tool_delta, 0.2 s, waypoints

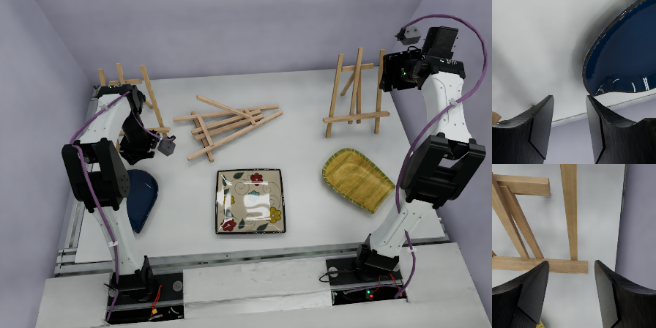R 432 673 635, -6 67 74, 99 -8 15, 50. L -366 819 458, -1 98 -19, -9 -19 -98, 37. Camera 884, -1 88 47, 100 1 0

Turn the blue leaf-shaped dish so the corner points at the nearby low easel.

R500500500500500500501 L505519502489499504499
